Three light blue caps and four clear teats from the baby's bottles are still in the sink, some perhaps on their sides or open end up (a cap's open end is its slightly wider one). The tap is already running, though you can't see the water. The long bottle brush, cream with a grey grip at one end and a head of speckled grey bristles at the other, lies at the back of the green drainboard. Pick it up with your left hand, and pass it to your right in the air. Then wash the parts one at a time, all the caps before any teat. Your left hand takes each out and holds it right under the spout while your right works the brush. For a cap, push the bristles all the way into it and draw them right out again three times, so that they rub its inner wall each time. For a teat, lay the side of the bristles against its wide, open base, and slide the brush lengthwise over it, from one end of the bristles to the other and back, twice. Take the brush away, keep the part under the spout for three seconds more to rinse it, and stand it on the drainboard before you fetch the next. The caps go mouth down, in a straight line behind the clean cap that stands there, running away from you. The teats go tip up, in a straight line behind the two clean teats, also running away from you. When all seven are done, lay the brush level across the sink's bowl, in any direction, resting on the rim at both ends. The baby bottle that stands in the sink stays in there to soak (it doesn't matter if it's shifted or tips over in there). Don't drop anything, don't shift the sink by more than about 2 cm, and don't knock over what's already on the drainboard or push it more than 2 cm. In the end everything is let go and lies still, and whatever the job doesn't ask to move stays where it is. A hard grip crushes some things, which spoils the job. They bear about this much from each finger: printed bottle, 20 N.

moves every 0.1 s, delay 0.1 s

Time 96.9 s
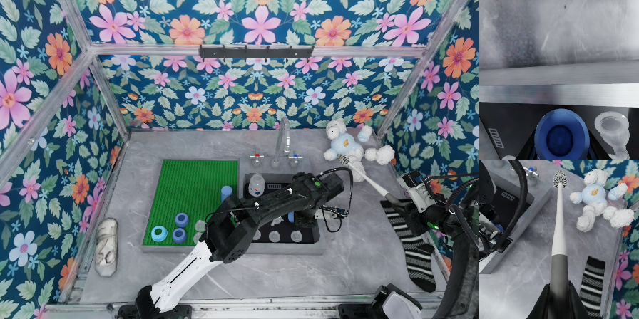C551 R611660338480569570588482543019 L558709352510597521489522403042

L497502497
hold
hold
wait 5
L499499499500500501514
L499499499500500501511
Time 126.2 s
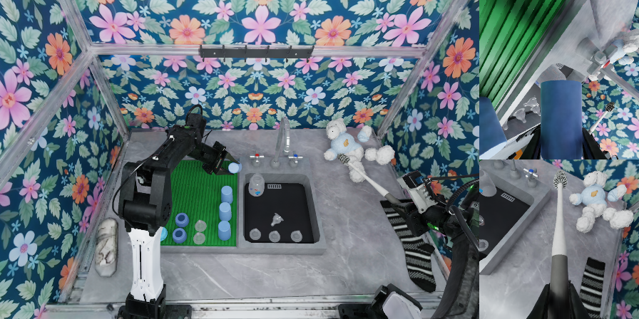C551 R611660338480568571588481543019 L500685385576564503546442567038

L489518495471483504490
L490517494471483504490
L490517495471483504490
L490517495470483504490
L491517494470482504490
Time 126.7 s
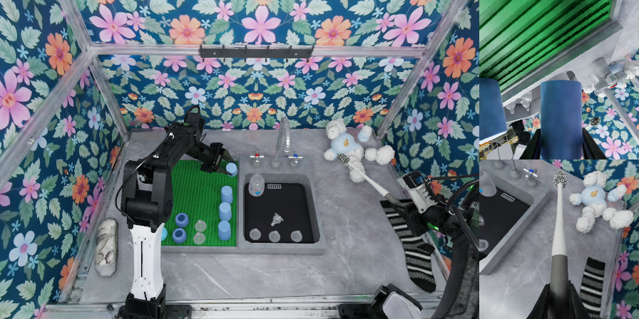C551 R611660338480568571588481543019 L498686386574567500532465588038

L492518494470482504490
L493518492470482505490
L493517493470482505490
L494519493476487504490
L495521492482492503490
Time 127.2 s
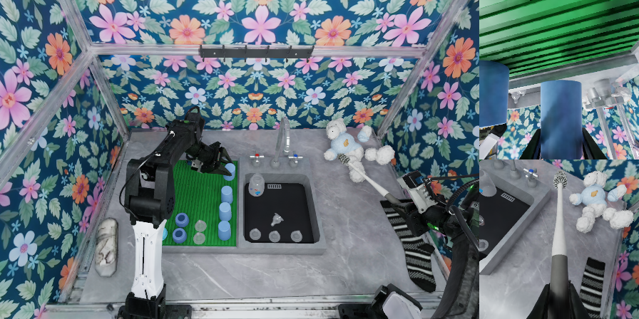C551 R611660338480568571588481543019 L497688386572570497514490599038

L495523492487496502490
L495523492490497502490
L495524493491498501490
L495525493492499501490
L495524493493499501490
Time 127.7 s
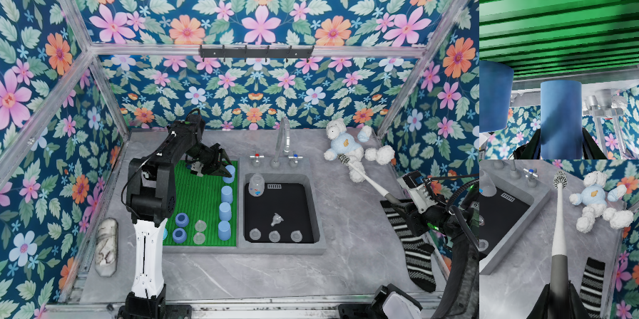C551 R611660338480568571588481543019 L497691386571570496511495599038

L496522492493499501490
L496520492492499501490
L496517493493499501490
L496516493493499501490
L496516493493499501490
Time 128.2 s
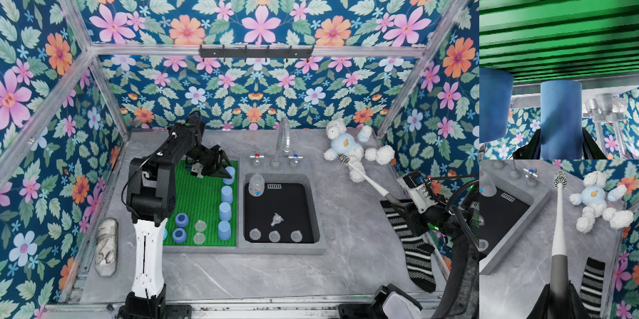C551 R611660338480568571588481543019 L497693386571570495511496599038

L496515493493499501490
L497511494495500501490
L498505495497500501490
L499502496
L499502496
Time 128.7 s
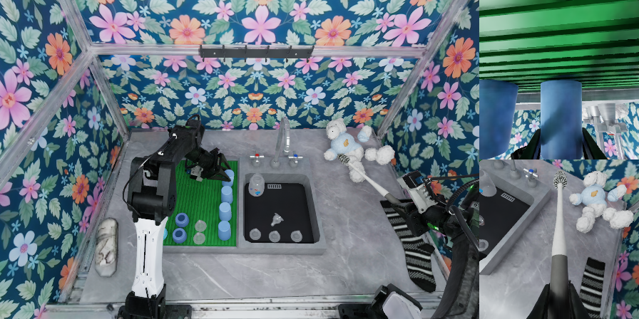C551 R611660338480568571588481543019 L496696385571570493510500600038

L499502496
L499502496
L499502496
L499502496
L499502496
L499501497
L500501498
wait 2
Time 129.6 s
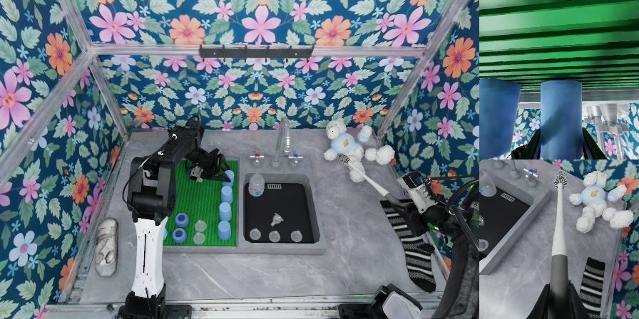C551 R611660338480568571588481543019 L496696385572569492510501600038

hold
hold
L499500500500500501515
L499499500500500501515
L500498500500500500511
L503493505503500497500
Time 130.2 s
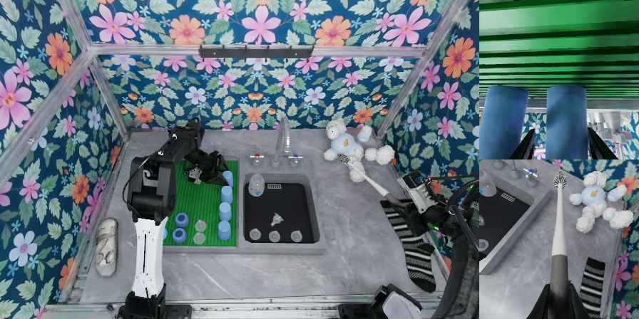C551 R611660338480568571588481543019 L494698383568573490509505599051

L505492507504500495500
L506491508504501495500
L507489509505501494500
L507489509505501494500
L506490509505500495500
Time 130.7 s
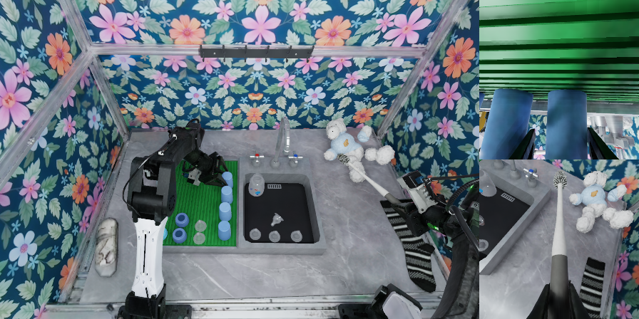C551 R611660338480568571588481543019 L494698382568573489510506599051

L505491508504500496500
L504493507503500497500
L502495504
L501499502
hold
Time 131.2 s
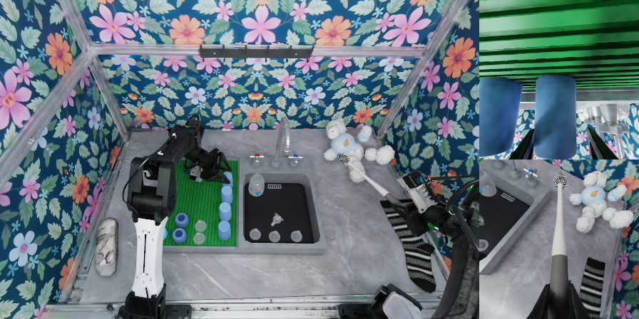C551 R611660338480568571588481543019 L496695385571570492510501600051

L500502499
L499502499
L499502499
L499503499
L500502499
L500502499
L499502499
L499502499
L501490498500499500500
L504477497500498500500
L512467491503501502500
L519457486506505504500
L524456480510511507500
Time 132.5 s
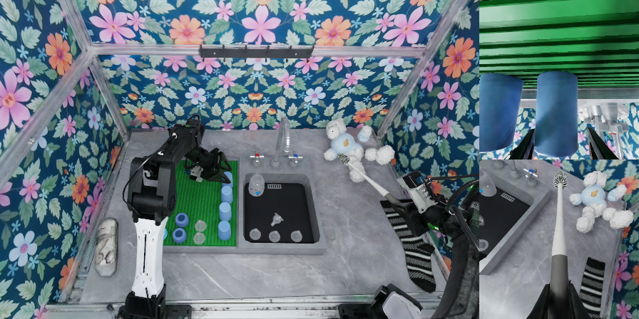C551 R611660338480568571588481543019 L498693383570571491511502599051

L523458477513516509500
L517467473513518511500
L513475471513519512500
L512480468513520513500
L512480467514521513500
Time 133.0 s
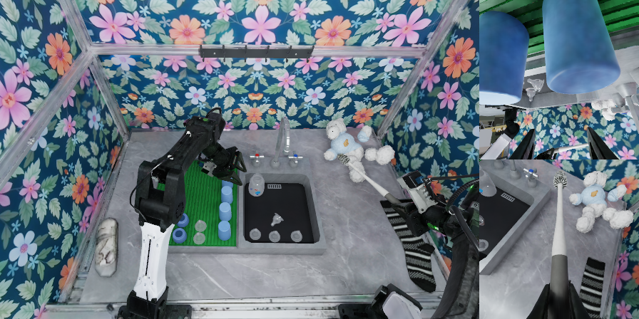C551 R611660338480568571588481543019 L509686374559579484534494594051

L513480466516521512500
L512480466516521512500
L511484466516521512500
L510491465514521512500
L509498465513521513500
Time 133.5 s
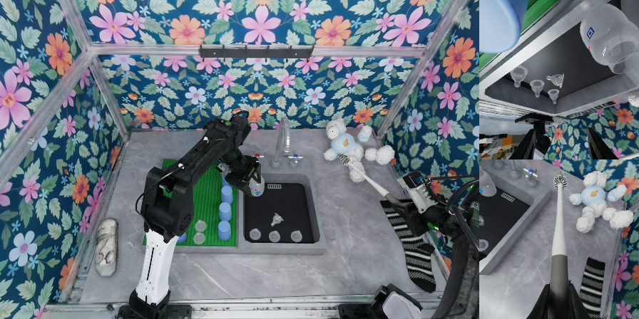C551 R611660338480568571588481543019 L518683360544588481560487579051

L509501467514521513500
L509502470515521513500
L509501473515520512500
L509502478516520511500
L509505481516520511500
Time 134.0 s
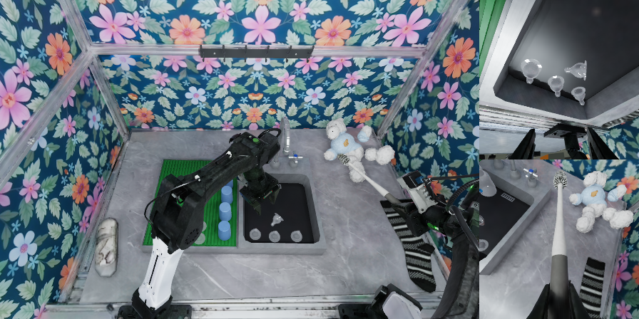C551 R611660338480568571588481543019 L526687346525595480581490557051

L509508485516520511500
L510511489517521511500
L509517493516521512500
L508522497515520512500
L503520502512514510500
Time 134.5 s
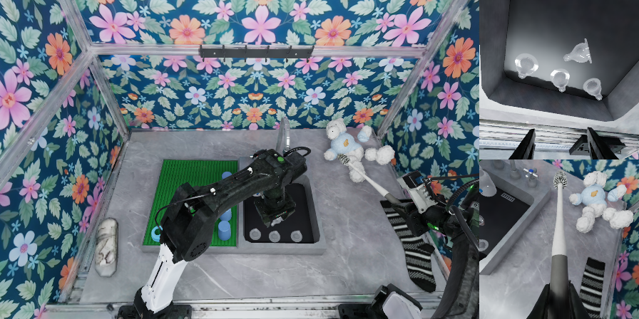C551 R611660338480568571588481543019 L533692337510599490595494531051

L501519506510509508500
L499517508508506506500
L499517508507505505500
L499518505506504505500
L499515503505504504500
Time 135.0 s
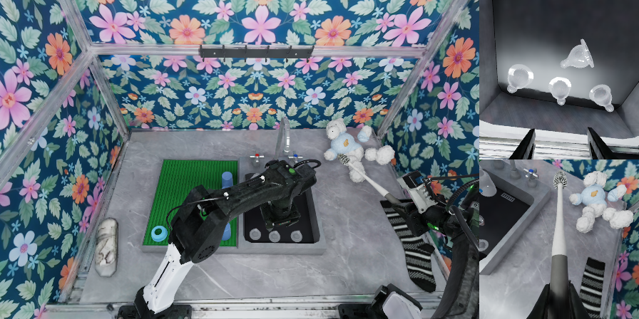C551 R611660338480568571588481543019 L534699337503600495597498523051

L500512504505503503500
L500511504505503503500
L500512504505503503500
L499512503505503504500
L499510503504503504500
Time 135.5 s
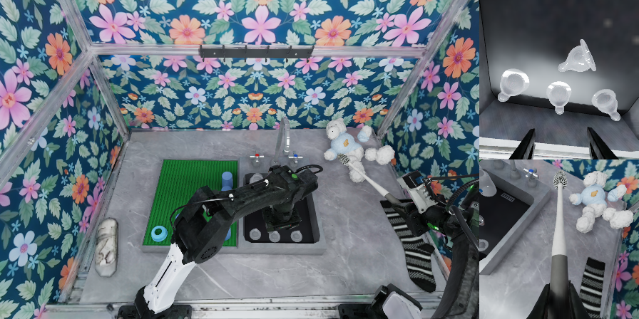C551 R611660338480568571588481543019 L535703337502600496598499521051

L498506504504502503500
L497504505504501502500
L497501505504501502500
L497501505504501502500
L496501504504501502500
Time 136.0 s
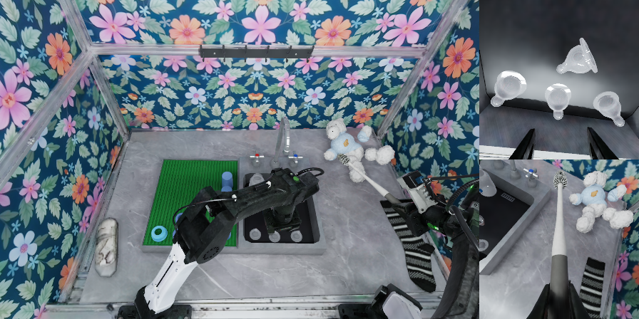C551 R611660338480568571588481543019 L535704337501600497598500520051

L497501504503501502500
L498500502
L500498501
hold
hold
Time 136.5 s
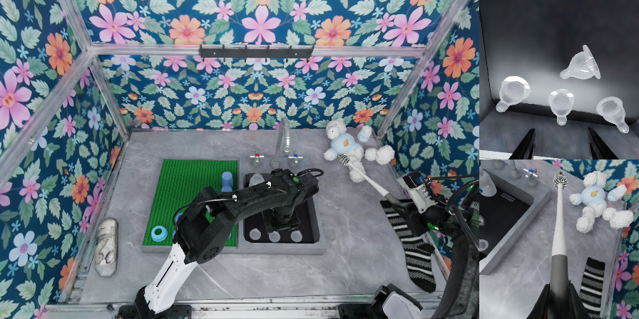C551 R611660338480568571588481543019 L534704338499600499598502519051

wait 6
L500507500
L500514500
L500520500
L500521500
L501519500
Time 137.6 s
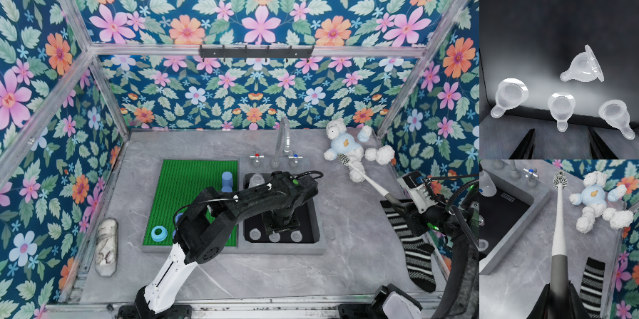C551 R611660338480568571588481543019 L534707338499600500598501519051

L501519500
L500520500
L499520500
L499520499
L498519499
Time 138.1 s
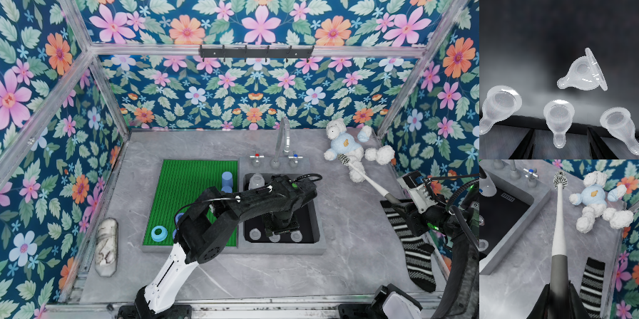C551 R611660338480568571588481543019 L535711338500600500598500519051

L498516499
L498513499
L498511499
L497510498
L497510498
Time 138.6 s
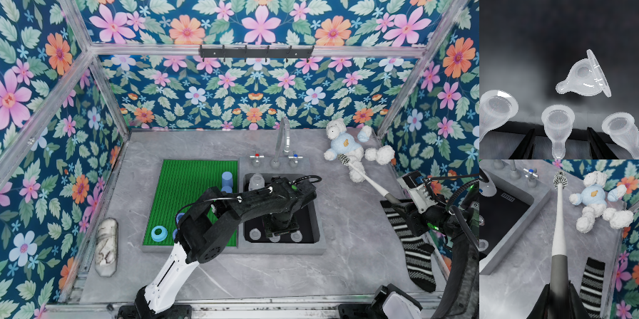C551 R611660338480568571588481543019 L535713338500600501598499519051

L497509498
L498506499
L499502500
hold
hold
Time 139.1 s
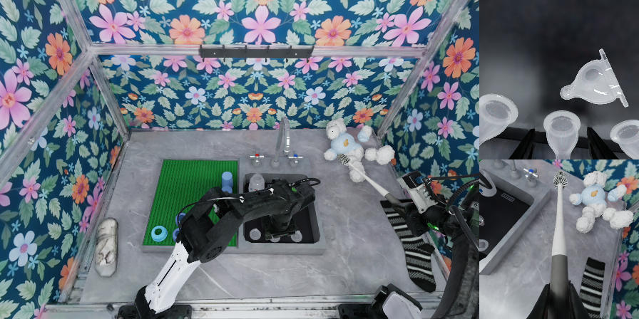C551 R611660338480568571588481543019 L534715338499600500598501519051

hold
L500499500500500500493
L500499500500501500493
L500499500500501500487
L500499500500500500487
L500499500500500500487
L500499500500500500487
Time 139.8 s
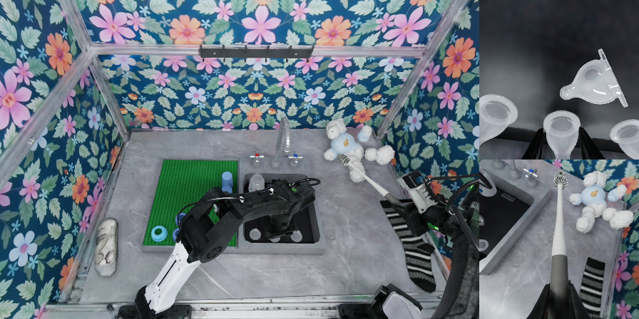C551 R611660338480568571588481543019 L534715338499600500598501518031

L500499500500500500487
L500499500500500500487
L500499500500500500487
L500499500500500500488
L500499500500500500489
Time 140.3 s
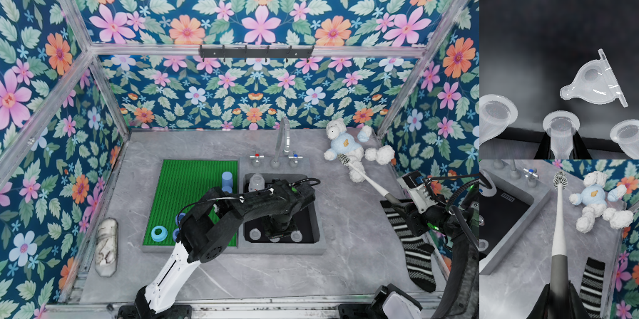C551 R611660338480568571588481543019 L534715338499600500598501518018

L500499500500500500489
L500499500500500500493
L500499500500500500493
L501488501501501497493
L501478503502502494490
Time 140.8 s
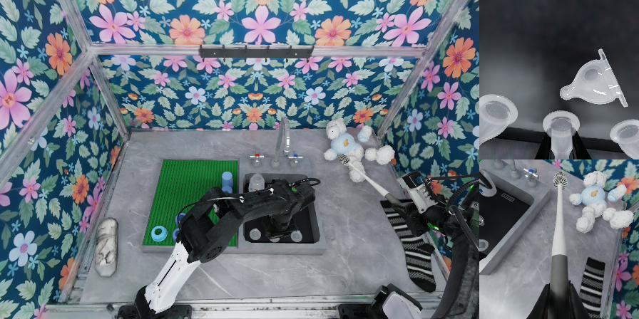C551 R611660338480568571588481543019 L534715338499600500598501518018

L501467507504505487490
L502457510506508481490
L503452518509509477490
L508454524512510474490
L509460526513511475490
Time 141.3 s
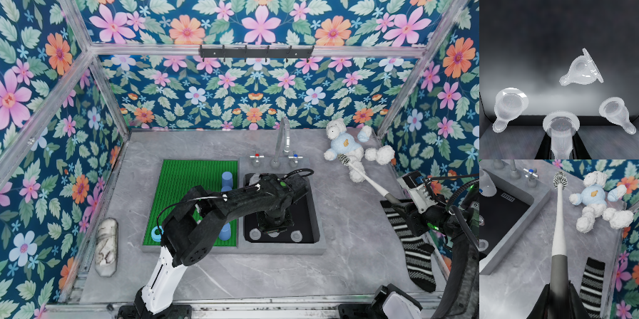C551 R611660338480568571588481543019 L532704341515599504598484511018

L509465526514512475490
L510466529516513476490
L511465531518513475490
L513464532520513476490
L513464532521514476490
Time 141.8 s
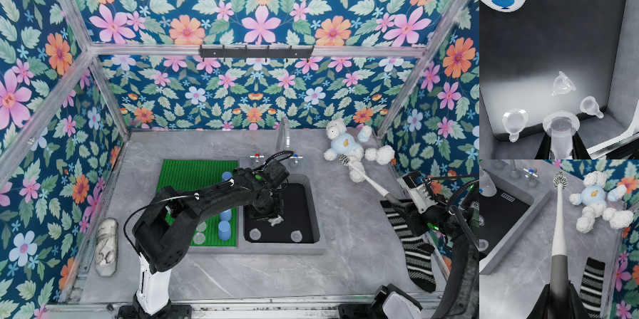C551 R611660338480568571588481543019 L531697349537592514593463496018

L514464532523514477490
L514464532524514477490
R492504498498500505490 L516463532526513477490
R484507496496500509490 L517461532527513478490
R471511494493500514490 L517460531528513478490
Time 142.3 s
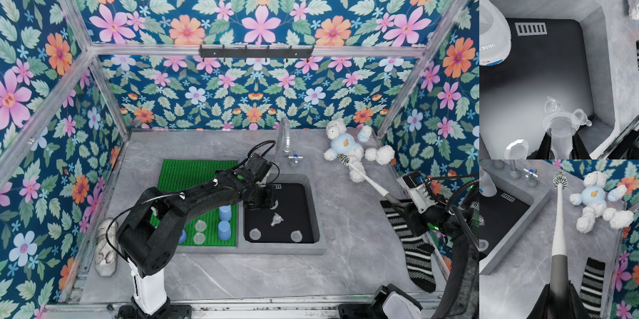C551 R610660338478568570588482544019 L531693358556579524582449476018

R461514492490500519490 L518457531530512479490
R455513489489501521490 L517456528530511480490
R454510488488503521490 L517455526530511481490
R463508489489505518490 L515456522526509483490
R468508489489506516490 L514457521525508485490
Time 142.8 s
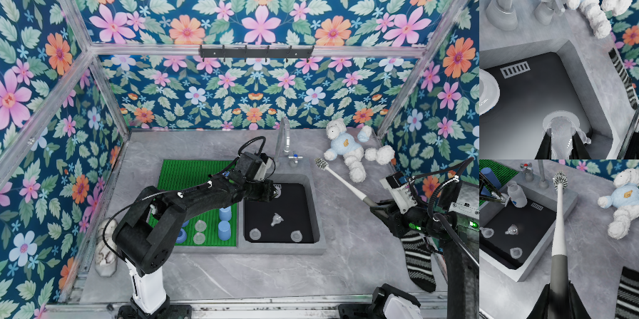C551 R592663336460567562586505550019 L534689366570563534571445455018

R475509490490507514490 L512460518523507487490
R477510491491506512490 L511465516521506488490
R481508492492506510490 L508470513519506489490
R488506496494506507490 L507474511516505491490
R491507498495505507490 L506475511515504491490
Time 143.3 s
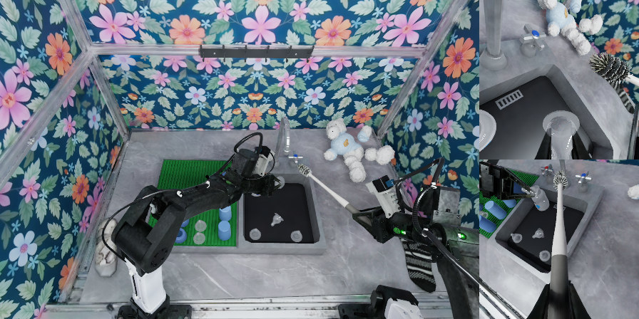C551 R582664331452567557585521548019 L536683371577551539563449442018

R494508499495505506490 L506476511515504492490
R494510500495504506490 L506477511514504492490
R493508500496503506490 L505479510514504493490
R493507500497503506490 L505481510513504493490
R492506499497502506490 L505482510513504493490
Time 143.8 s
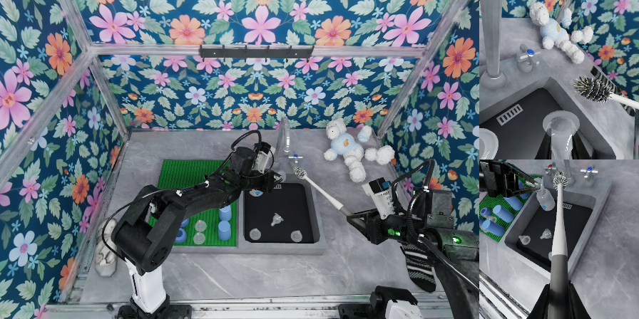C551 R579666331449566555585530544019 L537679373580543542560452436018

R493505499498502506490 L505482509512504493490
R495503500499501504490 L504484507511503494490
R497502501499501503490 L504485505509503495490
R497501501 L503486504508502495490
R498501500 L503487504507502495490
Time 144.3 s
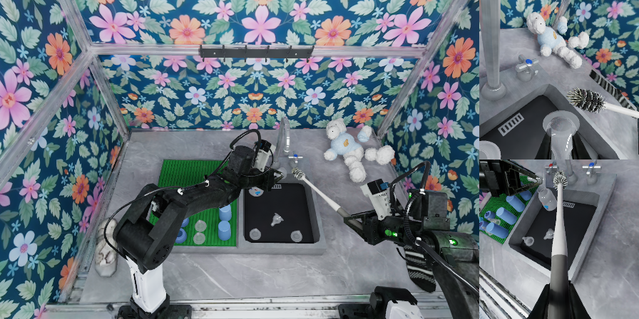C551 R578667330447566554585533541019 L538678375581540543558455432018

R498502500 L503488504506502495490
R498502500 L503488503506502495490
R499502500 L502490503505502496490
L502492502504501497490
L502494502503501498490
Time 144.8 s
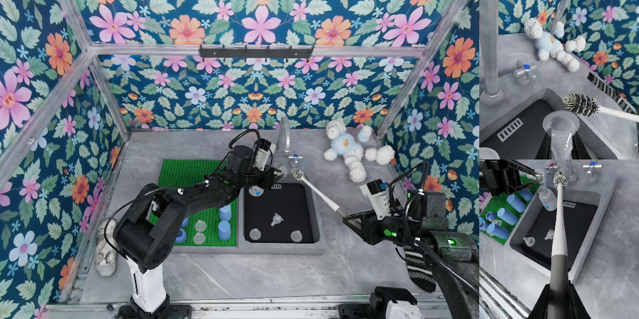C551 R577668331447565554584535541019 L538675375583536543556456430018

L501497501
hold
hold
hold
hold
